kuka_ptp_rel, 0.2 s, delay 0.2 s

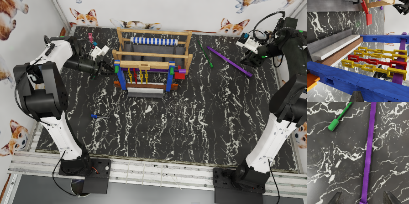R joints -8 132 121 -61 -23 -71, 522 -350 111, 35 32 -88, 85 -49 16, 45. L joints 9 117 88 -74 62 22, 373 226 143, 7 -88 -47, -9 -48 88, 0. Camera -33 35 801, 40 3 -92, 8 -100 1

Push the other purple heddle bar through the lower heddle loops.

R: PTP_REL {A1 -1.39, A2 2.15, A3 2.87, A4 -2.72, A5 1.89, A6 0.62}
R: GRIP(46.5)
